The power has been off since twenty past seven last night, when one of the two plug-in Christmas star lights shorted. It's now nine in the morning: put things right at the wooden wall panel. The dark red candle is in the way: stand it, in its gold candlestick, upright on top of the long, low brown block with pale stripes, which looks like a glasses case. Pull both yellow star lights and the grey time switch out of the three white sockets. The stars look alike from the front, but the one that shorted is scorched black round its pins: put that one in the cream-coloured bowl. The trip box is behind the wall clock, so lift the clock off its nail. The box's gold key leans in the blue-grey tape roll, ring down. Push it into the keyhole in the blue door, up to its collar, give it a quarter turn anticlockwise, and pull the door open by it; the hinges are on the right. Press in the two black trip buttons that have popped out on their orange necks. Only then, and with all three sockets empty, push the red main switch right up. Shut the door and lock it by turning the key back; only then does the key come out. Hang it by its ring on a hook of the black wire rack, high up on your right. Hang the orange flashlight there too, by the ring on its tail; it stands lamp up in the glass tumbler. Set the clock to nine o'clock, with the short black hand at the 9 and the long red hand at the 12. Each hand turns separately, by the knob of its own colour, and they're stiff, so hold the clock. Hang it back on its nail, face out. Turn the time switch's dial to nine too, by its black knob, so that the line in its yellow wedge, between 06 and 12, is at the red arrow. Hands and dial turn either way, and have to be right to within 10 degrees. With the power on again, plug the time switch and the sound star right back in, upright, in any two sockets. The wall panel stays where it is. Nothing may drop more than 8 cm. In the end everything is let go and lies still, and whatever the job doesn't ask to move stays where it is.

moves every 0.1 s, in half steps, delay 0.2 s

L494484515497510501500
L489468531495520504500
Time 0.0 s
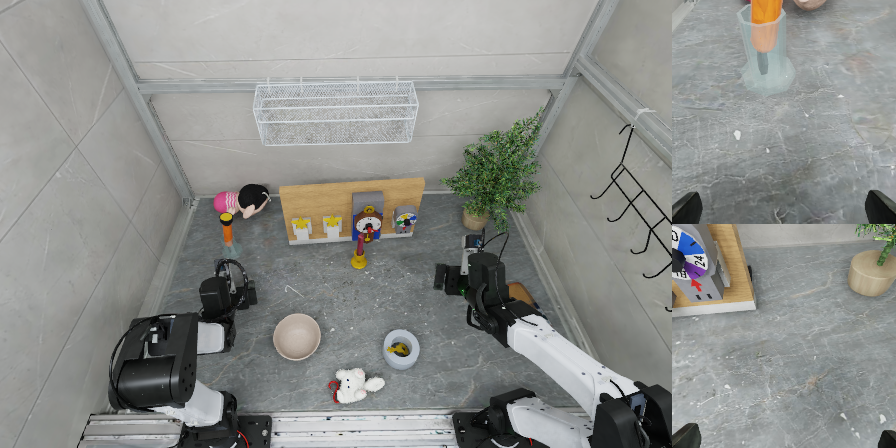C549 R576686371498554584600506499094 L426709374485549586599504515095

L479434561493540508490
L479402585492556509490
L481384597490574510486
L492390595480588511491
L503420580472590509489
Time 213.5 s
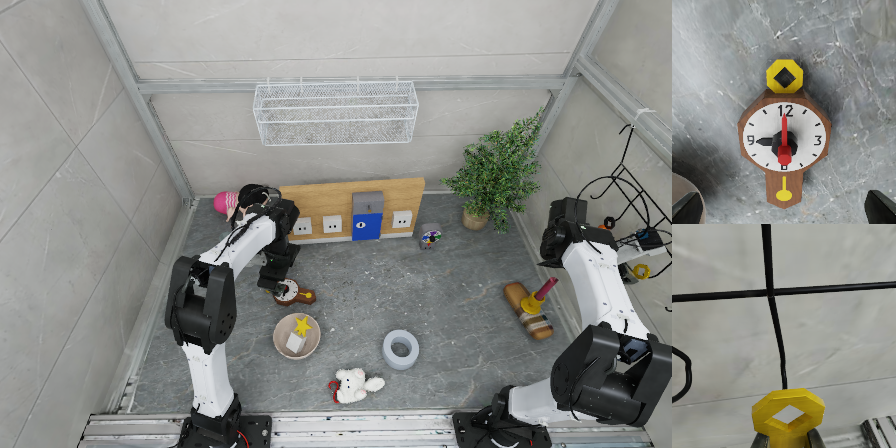C549 R652654342593535486485501401017 L462701370498600499525501597094

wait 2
R504504498
R508508498
R506506497
R508502498
R510502499
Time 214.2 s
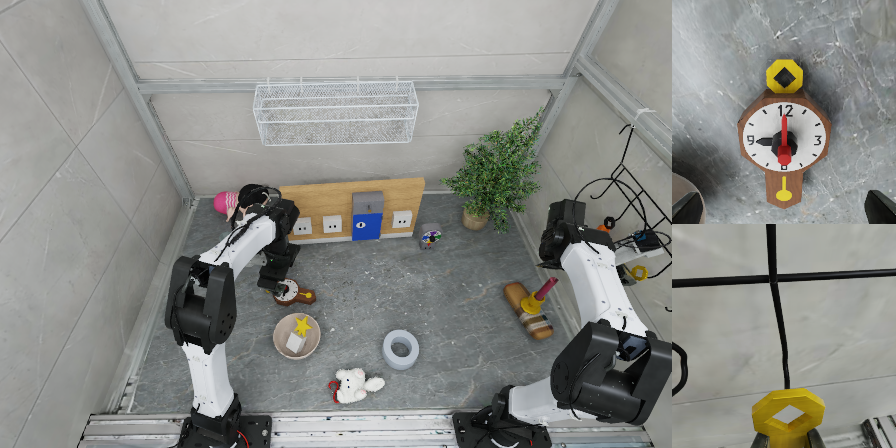C549 R653656342592535486485500401017 L462701370498600499525501597094

R511504497
R513502498
R512498500
R510498499
R509500501
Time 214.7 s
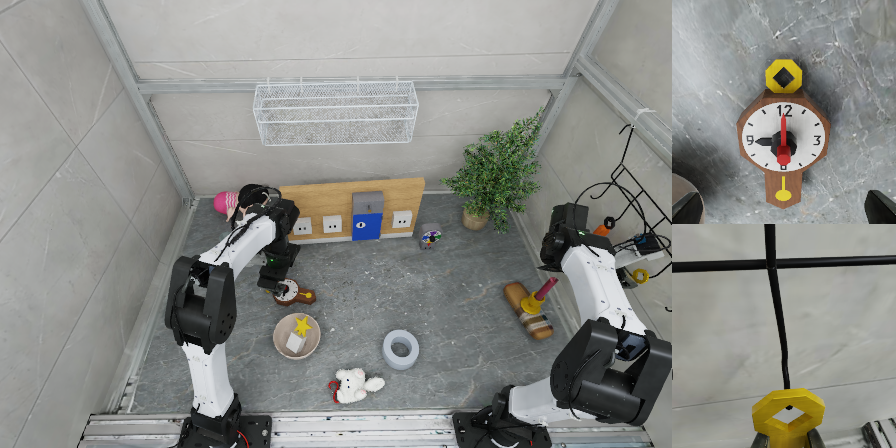C549 R655658342593534485484499401017 L462701370498600499525501597094

R507500500
R509500501
R509500501
R509498501
R509498501
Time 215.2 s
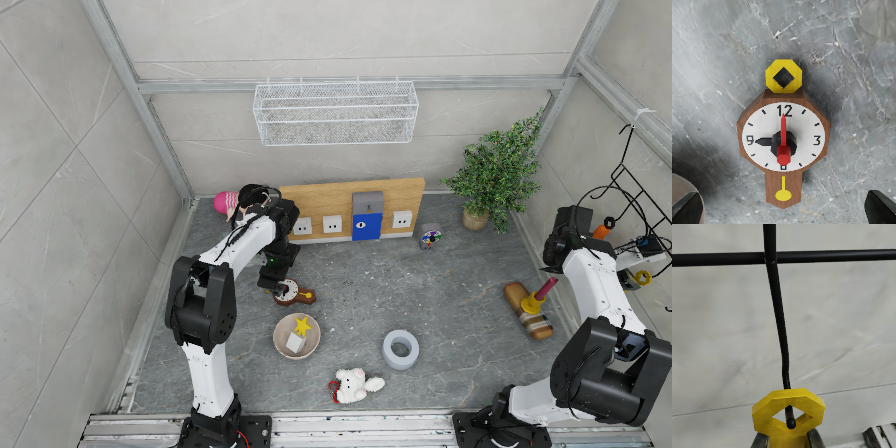C549 R657660342593534484483499401017 L462701370498600499525501597094

R506496501
R506496501503496502490
R505498503
R505498503505496503490
R505498503505498503490
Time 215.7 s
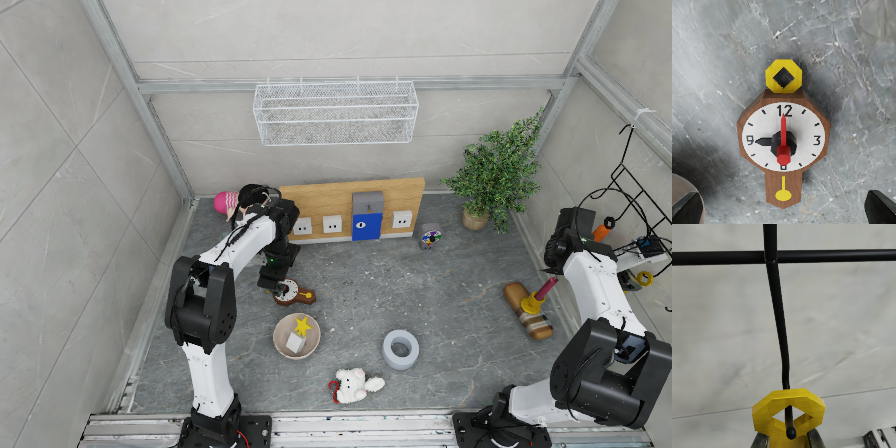C549 R658660342593533484484498401017 L462701371498600499525501597094

R500500500500500500490
hold
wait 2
R500500500500500500530
R500500500500500500530
R500500500500500500521
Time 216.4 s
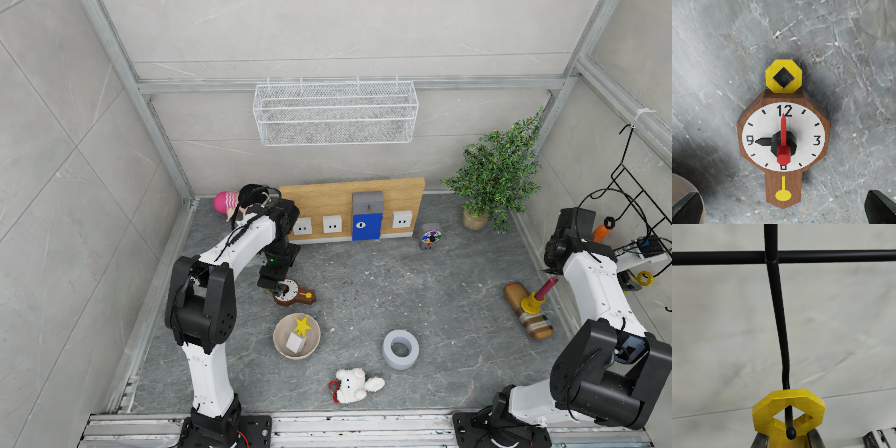C549 R658660342593533484484498401026 L462701371498600499525501597094

hold
hold
hold
R482494503 L499524502
R464488507 L497548501
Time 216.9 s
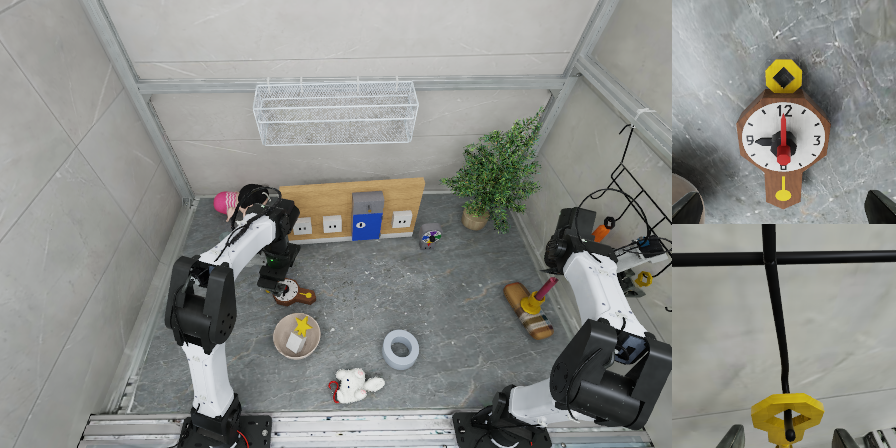C549 R658660341593533484484498401046 L462701371498600499525501597094

R442478508 L497570501
R430466510 L495586497
R430464501 L496588500
R436468491496506495500 L496586502
R460476482495506497500 L496560502
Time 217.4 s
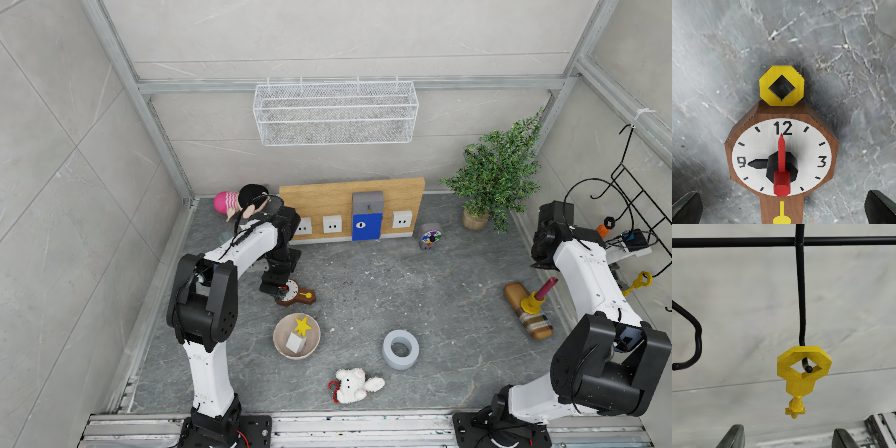C549 R648658346593535487486501401046 L462711371498600500525501597094

R479480476493506496500 L496536502
R492482477496504495500 L497520498
R495480488496502495500 L495516493
R498480492497502494500 L494514490
R499480495497500494500 L496510491
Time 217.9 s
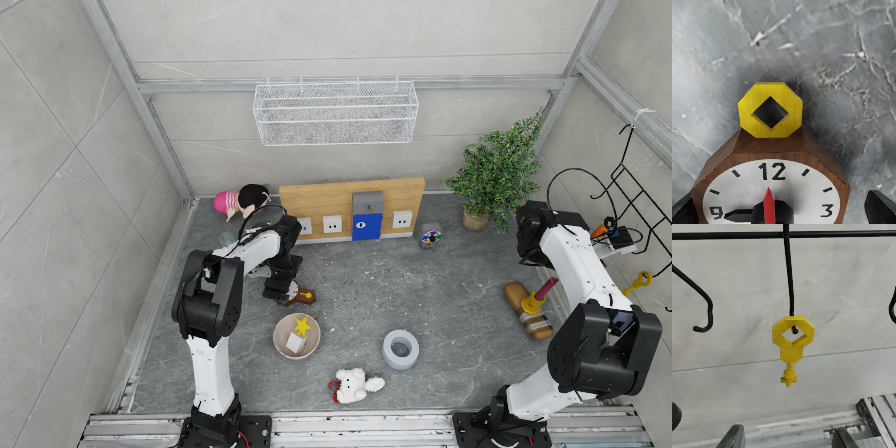C549 R643657345592536485484499401046 L462717372499600501525499597094

R500486496 L499508495
R500492500 L499506495
R500494500 L499502497
R499496502
hold
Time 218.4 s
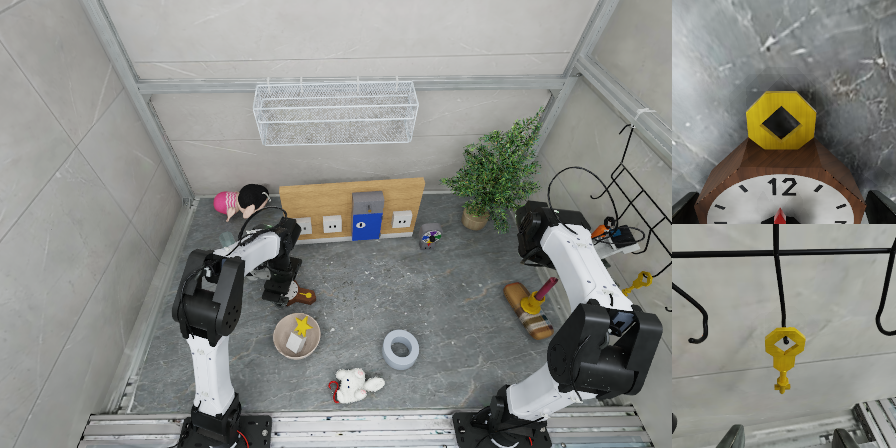C549 R643655344593533483483498401046 L462718371498600500525501597094

hold
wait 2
L499500497500498500491
L499500497500498500491
L499500497500498500482
L500498500500500500482
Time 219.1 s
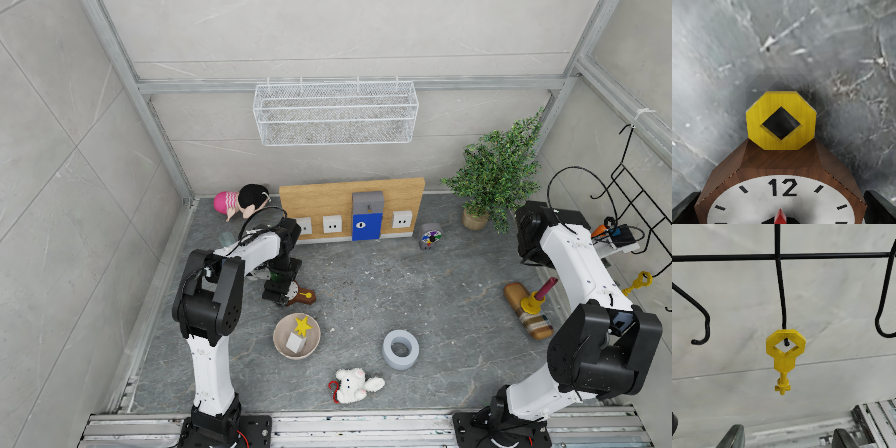C549 R643655344593533484483498401046 L462718371498600500525501597086

L500498500502500501482
L500498500502500501485
L500498500502500501491
L500498500502500501491
L500498500502500501491
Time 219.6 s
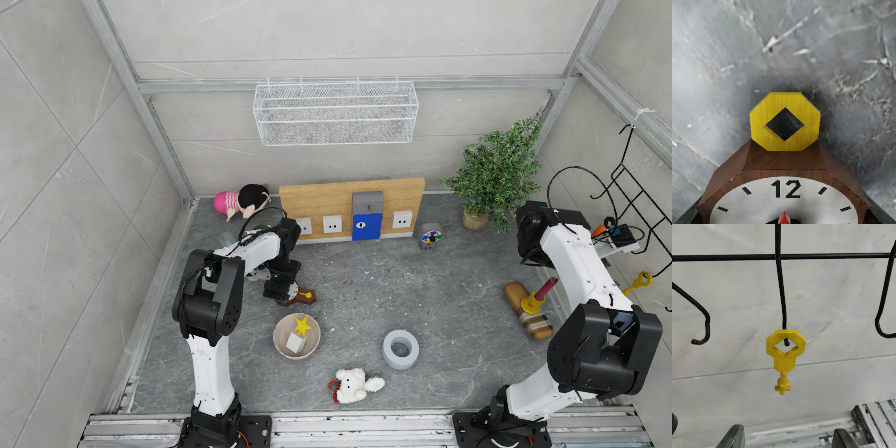C549 R643655344593533484484498401046 L462718371498600500525501597076

hold
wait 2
R486504513502490501500 L498472499
R470508524502478501500 L498446499
R446514543502460501507 L507422504505502503490
R431518552502446501507 L518400513513506505490
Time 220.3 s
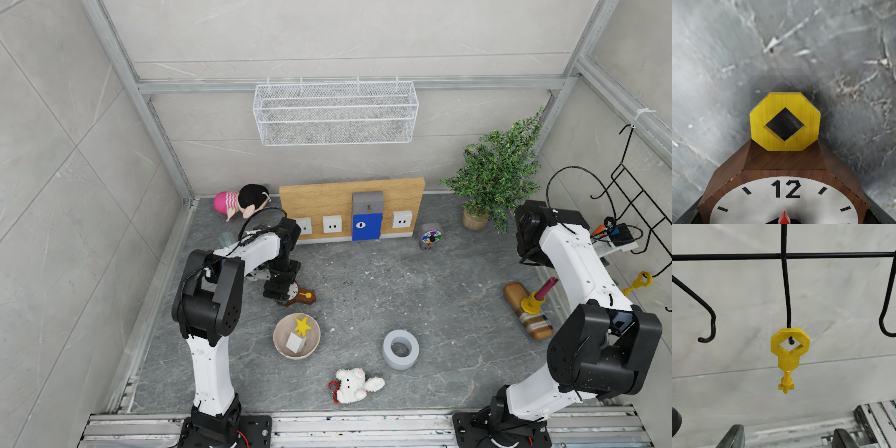C549 R641655346594533488488499401046 L461718370497600498525502597076

R418520571503434499509 L539404525527514513490
R410522584504428500505 L555420525534522522490
R406528596504424500508 L571436529542530531490
R402530603506420501505 L578442540553532537490
R399536608508418502508 L581436556563534539490
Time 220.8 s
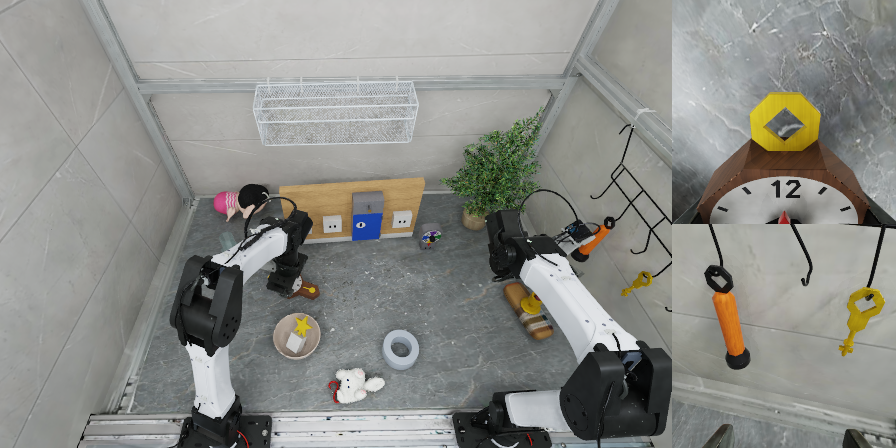C549 R624659357591531528530498405060 L468707371486599510537496593076

R395538610510414503506 L582430566568534539490
R389548614512412502508 L579426568569534540490
R384554613514410503505 L579426571571536541490
R378562612517408503508 L582430570570538543490
R375570613519408504506 L586436568569538544490
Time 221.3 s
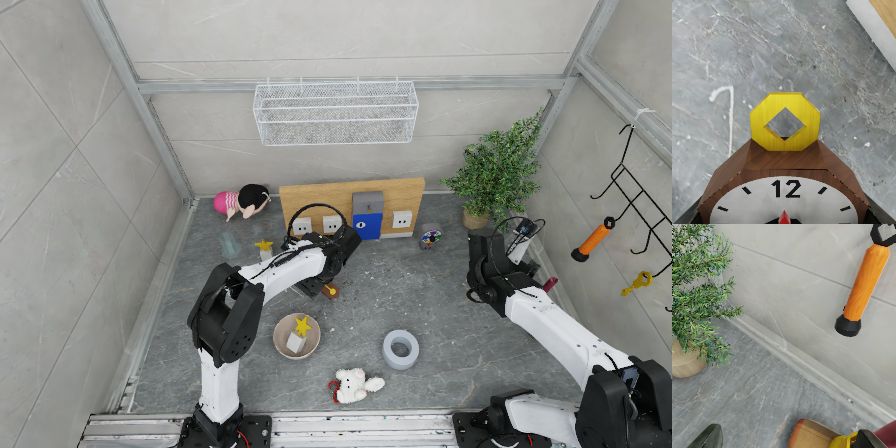C549 R606672373567534567572496430072 L485699376470583547564480575076

R371576608519406504508 L586444563567536548490
R369570604522406506505 L588444560568536550490
R375552594526410508507 L591438559569536549490
R382538585527416509500 L593428558571538545490
R404516567527430509500 L598420558572538544490
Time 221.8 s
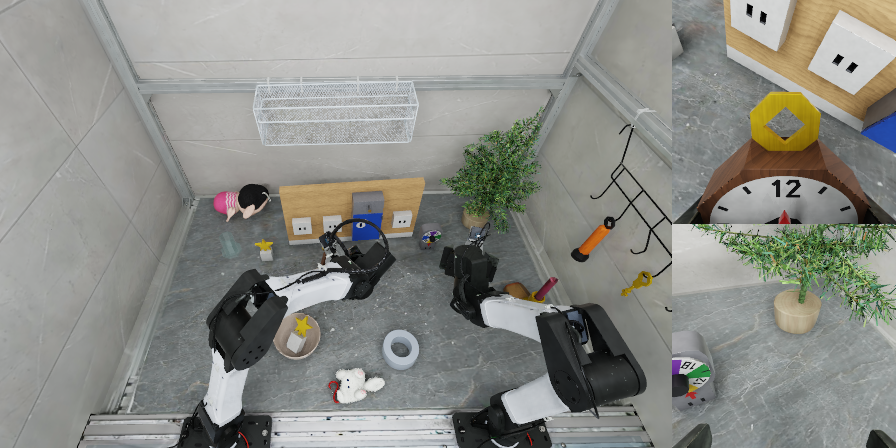C549 R585696391524538589597496476084 L501694383470551581588481544076

R421502554527440509500 L602412556574538540490
R443472539527458509500 L600408555570536535490
R463458527526474508500 L596406550567536532490
R477458517521484507500 L573414549557528521490
R487466511516488504500 L553420549544520511490
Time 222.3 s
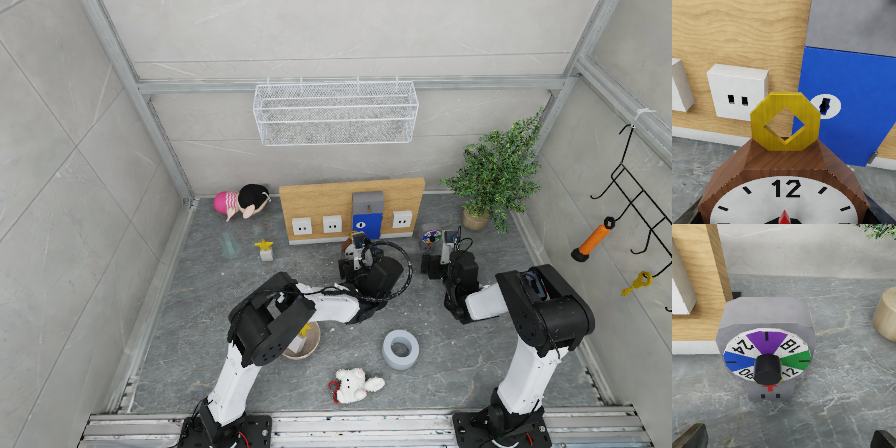C549 R574704399496534594600499505086 L516690392482518597598499518076

R489474507513490505500 L535422552532514500490
R492478507511492504500 L525422556527510490490
R494482506510494503500 L518432545521508487490
R498490503505496503500 L518452529516508488490
L523466513512510491490
